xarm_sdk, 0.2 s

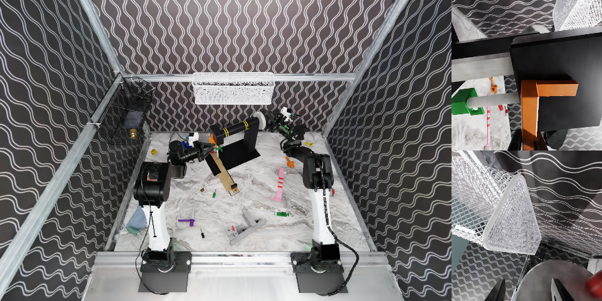R 636 -148 257, 58 74 35, 34 17 -92, 41. L 474 131 190, 43 -90 1, -12 -4 99, 10. Camera -125 62 900, 63 0 -78, 0 -100 0
right.set_servo_cartesian([635.7, -147.7, 256.9, -69.1, -8.6, -41.3])
right.set_gripper_position(373)
left.set_servo_cartesian([473.9, 130.5, 190.3, 89.4, -7.2, 25.7])
left.set_gripper_position(92)

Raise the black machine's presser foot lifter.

right.set_servo_cartesian([635.7, -147.7, 256.5, -69.2, -8.6, -41.3])
right.set_gripper_position(364)
left.set_servo_cartesian([475.6, 130.4, 199.9, 90.2, 10.6, 27.3])
left.set_gripper_position(24)
